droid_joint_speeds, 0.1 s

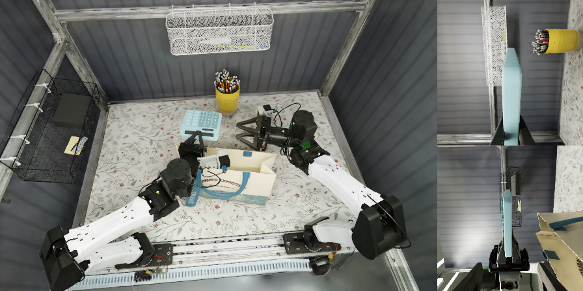R joints 20 71 51 19 -55 89, 292 -57 329, 27 96 -2, -2 -1 -100, 56. L joints -57 61 45 15 -42 90, 283 77 332, 96 -26 -1, -1 2 -100, 12. Camera -145 40 946, 53 -3 -85, -8 -100 -1

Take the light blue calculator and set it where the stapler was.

[0.26, 0.24, 0.16, 0.23, 0.43, 0.06, 0.39, 0.00, 0.00, 0.00, 0.00, 0.00, 0.00, 1.00]
